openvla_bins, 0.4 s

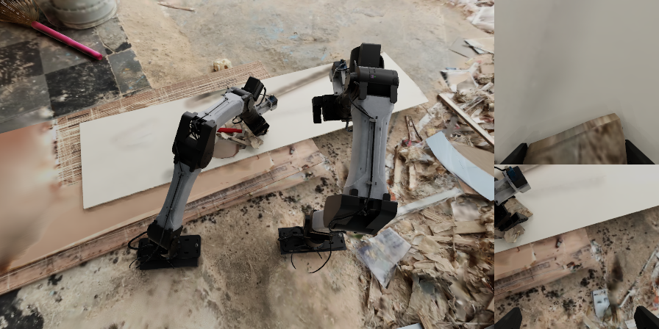R 237 -139 739, -2 4 100, 100 -6 2, 95. L 44 -155 1073, 32 25 92, 56 73 -39, 79. Camera 891, -1 -47 -88

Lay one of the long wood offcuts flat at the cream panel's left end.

128 128 128 128 128 128 255 121 118 100 128 129 128 196
